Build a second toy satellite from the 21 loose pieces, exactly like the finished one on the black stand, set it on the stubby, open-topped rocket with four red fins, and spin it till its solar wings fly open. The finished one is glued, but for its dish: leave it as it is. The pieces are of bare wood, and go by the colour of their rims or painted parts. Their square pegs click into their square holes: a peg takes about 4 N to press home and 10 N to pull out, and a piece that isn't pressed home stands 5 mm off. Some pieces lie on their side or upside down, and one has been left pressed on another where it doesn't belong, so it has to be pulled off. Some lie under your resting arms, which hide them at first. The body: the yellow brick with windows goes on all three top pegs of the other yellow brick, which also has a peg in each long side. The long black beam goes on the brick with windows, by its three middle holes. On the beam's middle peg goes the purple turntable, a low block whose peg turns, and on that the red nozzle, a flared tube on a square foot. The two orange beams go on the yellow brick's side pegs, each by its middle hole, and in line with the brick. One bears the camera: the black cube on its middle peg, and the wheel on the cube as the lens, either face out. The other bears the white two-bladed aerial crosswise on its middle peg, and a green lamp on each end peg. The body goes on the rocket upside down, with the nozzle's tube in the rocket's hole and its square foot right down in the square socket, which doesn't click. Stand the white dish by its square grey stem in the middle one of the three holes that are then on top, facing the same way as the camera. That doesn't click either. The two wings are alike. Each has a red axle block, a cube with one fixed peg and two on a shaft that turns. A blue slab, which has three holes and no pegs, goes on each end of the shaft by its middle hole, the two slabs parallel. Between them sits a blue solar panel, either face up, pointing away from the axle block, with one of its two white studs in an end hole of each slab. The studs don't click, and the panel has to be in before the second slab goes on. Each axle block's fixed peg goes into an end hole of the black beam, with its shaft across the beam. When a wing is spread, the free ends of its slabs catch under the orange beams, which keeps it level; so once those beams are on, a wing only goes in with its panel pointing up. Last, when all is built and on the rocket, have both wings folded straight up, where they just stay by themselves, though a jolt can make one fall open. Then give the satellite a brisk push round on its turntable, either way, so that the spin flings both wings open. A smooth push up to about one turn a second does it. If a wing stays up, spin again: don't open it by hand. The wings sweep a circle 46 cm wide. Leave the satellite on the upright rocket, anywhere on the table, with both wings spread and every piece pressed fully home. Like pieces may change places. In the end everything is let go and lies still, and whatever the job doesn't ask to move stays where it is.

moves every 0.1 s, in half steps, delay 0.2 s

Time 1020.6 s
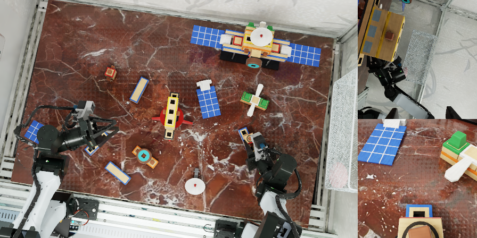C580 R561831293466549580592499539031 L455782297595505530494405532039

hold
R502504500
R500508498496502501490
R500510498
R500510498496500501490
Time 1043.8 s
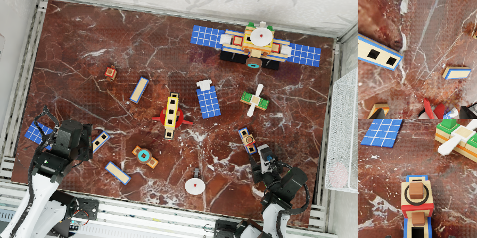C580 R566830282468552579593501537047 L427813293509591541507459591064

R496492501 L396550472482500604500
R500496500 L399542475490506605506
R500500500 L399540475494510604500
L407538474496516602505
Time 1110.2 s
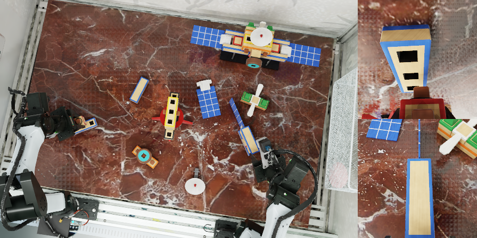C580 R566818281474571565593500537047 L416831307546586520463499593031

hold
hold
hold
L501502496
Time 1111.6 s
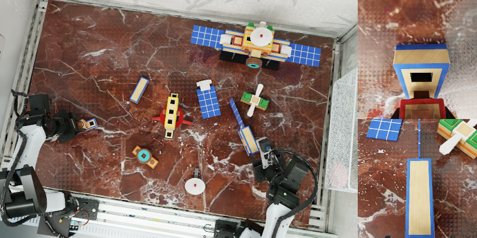C580 R566818281474571565593500537047 L416834305547587516463502593031

L500502500502500500490
L500506500504500501490
L496522486497500505490
L490536473489498510490
L484546460482498515490
L480558447474498518490
L480552448476498516490
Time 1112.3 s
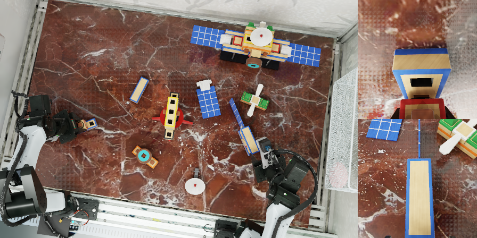C580 R566818281474571565593500537047 L416836305547587517463501593031

L480550448476498516490
L486538464482498513490
L492526477489498508490
L496512490496498503490
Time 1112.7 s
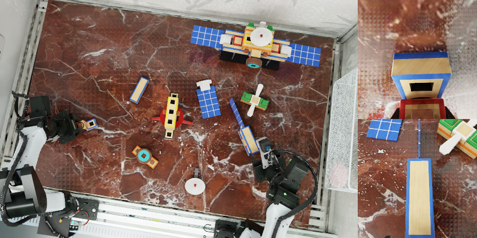C580 R566818281474571565593500537047 L416836305547587517464501593031

L501500504502498498490
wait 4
L500502502502500500517
L500502502502500500517
L502502500500500500516
hold
hold
hold
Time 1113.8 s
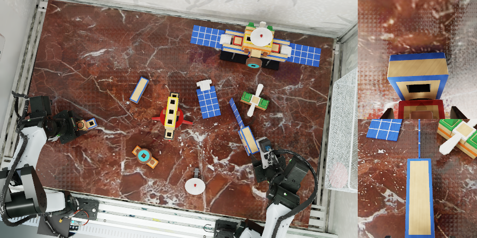C580 R566818281474571565593500537047 L416836305547586518464500593047

hold
R478500526484496502500 L497494494
R455502549467492507500 L495490493
R428494586448492504509 L491482491
R421490601437498500509 L487472492
R416494608434510490525 L479458493
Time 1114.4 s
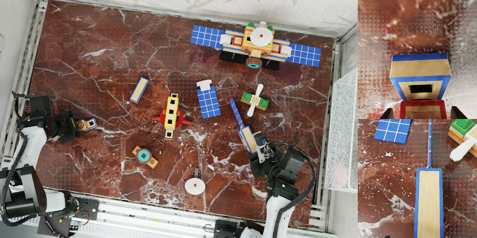C580 R559818289467577554590507544051 L416836304547587517463502593047

R417506602430520480520 L475444498
R419526593431530470524 L471432498507504503500
R424538587431534462514 L470426492504506501500
R440548570441536459509 L474430486502506502500
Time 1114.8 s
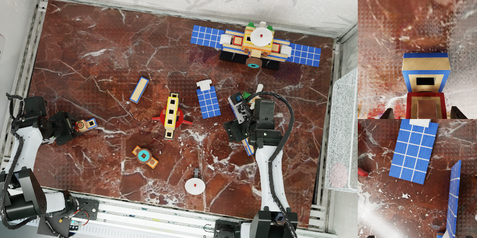C580 R541815313471590531589514543081 L413831303547587517461502592047

R454554554449536457500 L475434482
R476556518460532464500 L487452482502506500500
R490552498467526471500 L494466487502506500500
R504544475474518478500 L499478492502506500500
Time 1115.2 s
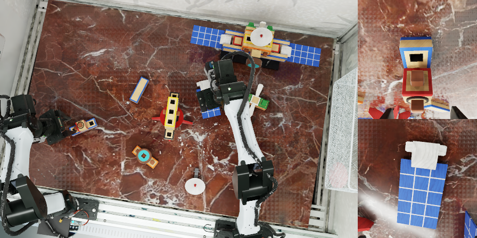C580 R527821330488598515595507530090 L408823302546587518461502592047

R507536477483512484500 L500480498504504501500
R509526480488506488500 L498480502506504501500
R507522483490504489500 L497480505506504501500
R505520483491502491500 L497482505506502501500
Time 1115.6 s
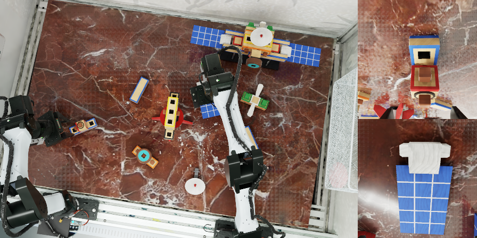C580 R527825329495599509597503522090 L409823301547587516462504593047

R505520483491500491500 L498488502
R505520483491500491500 L500494500
R503520483491500491500
R504518485491500493500
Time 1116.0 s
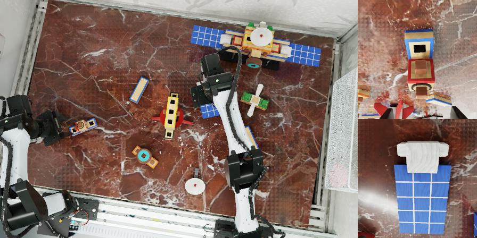C580 R527825329496600509598502522090 L408820302547587518463501593047

R504518487493500495500
R505512493
R504504497
hold
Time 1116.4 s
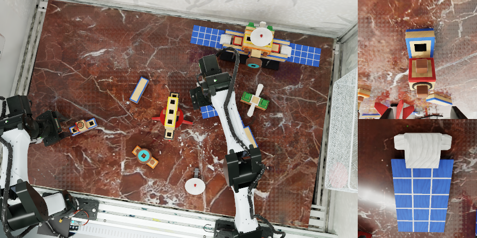C580 R528827327499600505598500522090 L408820301547587518463501593047

R498498502
R498498502
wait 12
R498512502
R499528504
R499546506
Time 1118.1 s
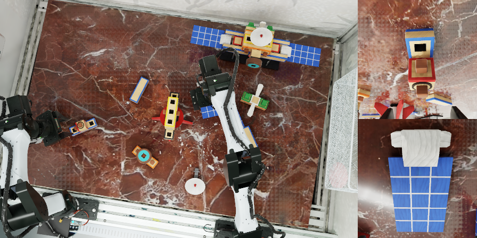C580 R528828327499600505598500522090 L408820301547587518463501593047

R499558508
R498558510
R498558510
R498546512
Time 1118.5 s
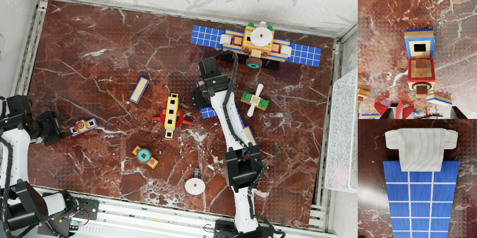C580 R528834326499600504598500522090 L408820302547587518463501593047

R498536510
R499522508
R499516504
R500512502500500500494
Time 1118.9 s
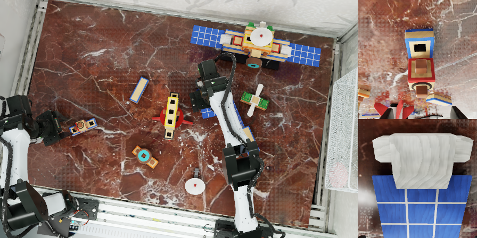C580 R528840327499600505598500522090 L408820302547587518463501593047

R500512500500500500494
R502512500
R500508500
R500504502
